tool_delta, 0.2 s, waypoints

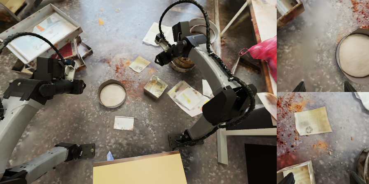R 148 529 416, -33 86 39, 76 0 65, 76. L -283 525 236, 5 89 46, 100 -1 -9, 56. Camera 714, 3 93 36, 100 -3 0

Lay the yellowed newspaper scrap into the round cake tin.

R518490528505503493499 L503509517500502500495
